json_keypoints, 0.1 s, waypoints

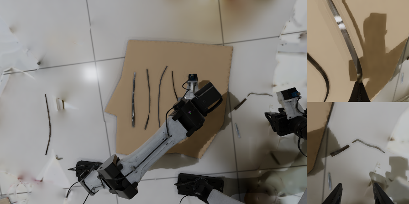R 358 -429 122, 22 11 -97, 41 -91 -1, 49. L 353 -152 67, 3 -28 -96, 9 -96 28, 2. Camera 397 -13 746, -8 4 -100, 11 -99 -5
{"right": {"points": [331.5, -443.0, 237.9, 344.2, -397.8, 122.2, 372.4, -461.0, 121.3]}, "left": {"points": [349.4, -118.1, 181.7, 353.5, -162.7, 69.8, 351.6, -141.3, 63.4]}}

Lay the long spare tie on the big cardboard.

{"right": {"points": [332.6, -443.0, 238.6, 344.9, -397.9, 122.8, 373.3, -460.9, 121.9]}, "left": {"points": [350.3, -122.2, 149.8, 351.6, -163.1, 36.6, 349.9, -143.9, 31.4]}}
